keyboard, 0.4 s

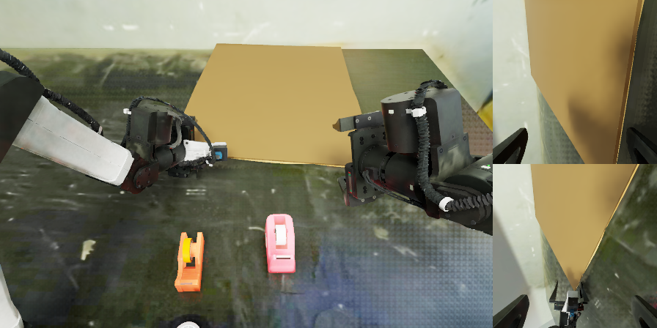R 165 356 359, -24 56 80, 16 83 -53, 94. L -130 464 512, 29 48 83, -3 87 -49, 93. Camera 515, -1 73 68, 100 1 0

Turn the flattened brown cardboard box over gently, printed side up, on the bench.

L> a1 f17 s27 k5 e1 l1
